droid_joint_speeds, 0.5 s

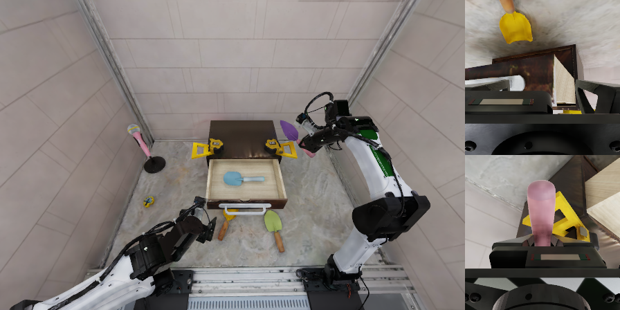R joints 2 106 116 -68 -15 -34, 447 -247 288, 50 27 -82, -61 78 -11, 22. L joints -56 35 30 -36 -27 -22, 187 161 174, 74 -31 -59, 39 92 0, 85. Camera -51 60 811, 64 -1 -77, -1 -100 0

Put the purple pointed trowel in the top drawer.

[0.25, -0.10, -0.11, 0.02, -0.02, -0.12, 1.00, 0.00, 0.00, 0.00, 0.00, 0.00, 0.00, 0.07]
